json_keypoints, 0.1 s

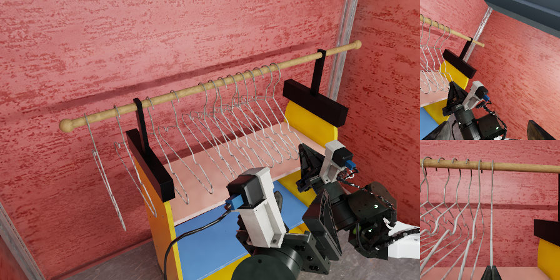R 422 -110 506, 88 -3 47, -5 -100 3, 2. L 215 105 632, 55 -82 17, -76 -41 50, 70. Camera -2 351 952, 73 -37 -57, -47 -88 -3
{"right": {"points": [315.8, -106.7, 449.5, 422.2, -99.4, 505.6, 421.1, -121.3, 506.2]}, "left": {"points": [148.8, 203.2, 612.3, 180.2, 86.4, 654.6, 248.8, 123.2, 609.8]}}

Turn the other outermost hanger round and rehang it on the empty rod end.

{"right": {"points": [315.4, -106.2, 451.2, 421.7, -101.4, 507.4, 420.6, -121.4, 507.8]}, "left": {"points": [148.8, 203.2, 612.3, 180.0, 86.3, 654.8, 249.1, 123.3, 609.7]}}
